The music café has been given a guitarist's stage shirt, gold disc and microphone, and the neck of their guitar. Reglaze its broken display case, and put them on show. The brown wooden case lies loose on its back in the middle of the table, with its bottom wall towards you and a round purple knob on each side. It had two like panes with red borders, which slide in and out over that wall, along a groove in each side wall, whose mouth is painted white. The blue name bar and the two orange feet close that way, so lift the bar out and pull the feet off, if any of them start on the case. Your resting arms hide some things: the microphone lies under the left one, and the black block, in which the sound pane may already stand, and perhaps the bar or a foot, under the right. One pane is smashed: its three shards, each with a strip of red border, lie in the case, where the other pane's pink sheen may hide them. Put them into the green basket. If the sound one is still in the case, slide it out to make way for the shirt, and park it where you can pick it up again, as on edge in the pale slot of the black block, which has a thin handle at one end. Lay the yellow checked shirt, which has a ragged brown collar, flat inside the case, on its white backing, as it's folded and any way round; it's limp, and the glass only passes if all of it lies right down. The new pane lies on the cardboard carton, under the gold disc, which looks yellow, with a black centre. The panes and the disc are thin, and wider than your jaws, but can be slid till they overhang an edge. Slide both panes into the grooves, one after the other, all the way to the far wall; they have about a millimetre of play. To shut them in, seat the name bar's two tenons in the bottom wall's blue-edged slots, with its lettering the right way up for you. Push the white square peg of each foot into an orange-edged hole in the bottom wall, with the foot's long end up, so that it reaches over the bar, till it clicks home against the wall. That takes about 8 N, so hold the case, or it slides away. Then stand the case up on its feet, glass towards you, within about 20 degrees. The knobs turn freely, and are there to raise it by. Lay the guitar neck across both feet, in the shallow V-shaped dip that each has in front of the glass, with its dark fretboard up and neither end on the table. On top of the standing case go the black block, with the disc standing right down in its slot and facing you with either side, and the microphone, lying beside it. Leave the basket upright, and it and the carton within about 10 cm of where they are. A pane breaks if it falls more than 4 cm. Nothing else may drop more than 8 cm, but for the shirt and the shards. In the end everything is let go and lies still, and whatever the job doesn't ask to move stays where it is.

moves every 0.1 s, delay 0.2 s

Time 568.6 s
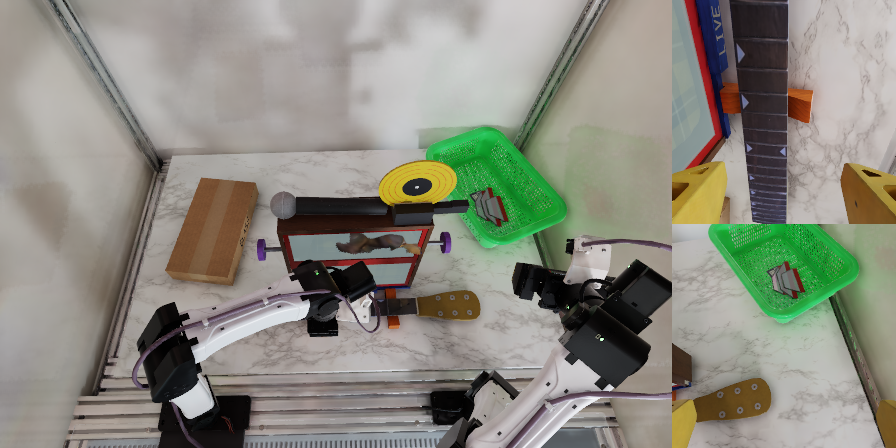C559 R596665321514564575598500481093 L491717319498598521503521402054

hold
hold
hold
hold
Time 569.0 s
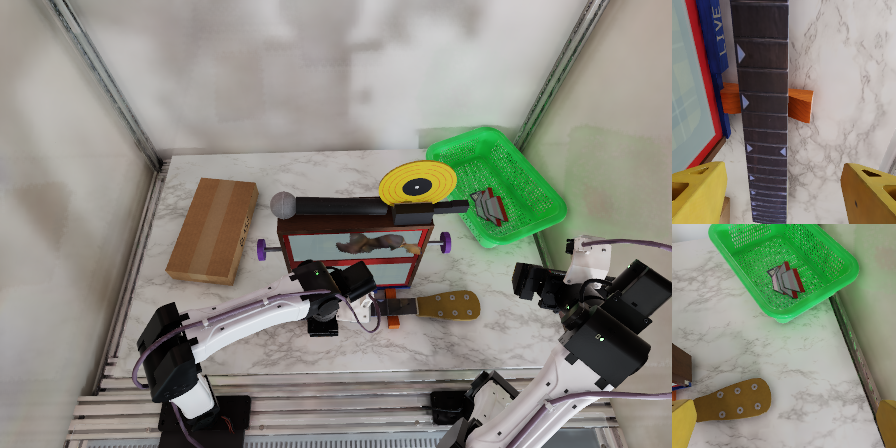C559 R596665321514564575598500481093 L491717319498598521503521402054

hold
hold
hold
hold
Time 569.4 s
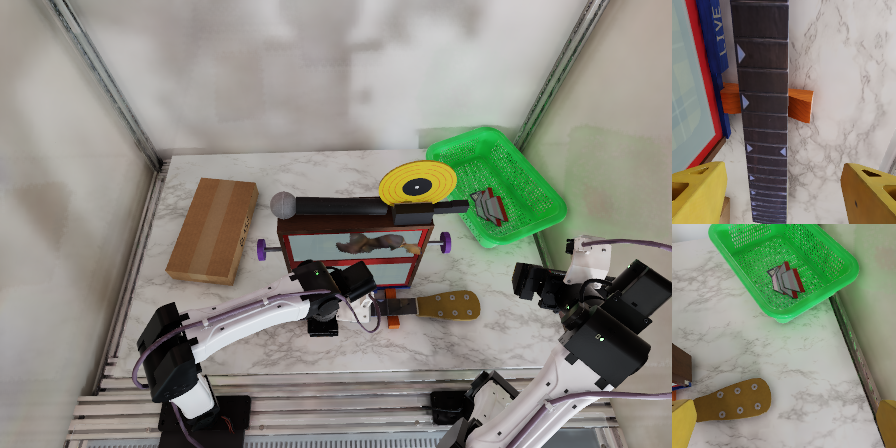C559 R596665321514564575598500481093 L492717319498598521503521402054

hold
hold
hold
hold
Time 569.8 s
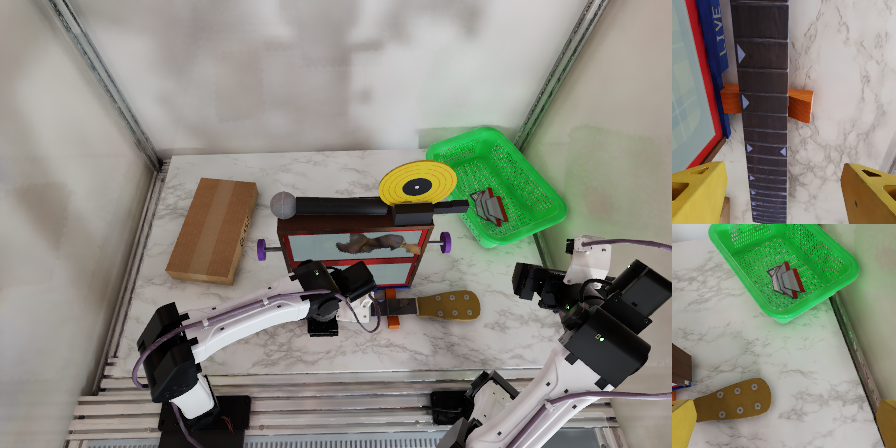C559 R596665321514564575598500481093 L492717319498598521503521402054

done
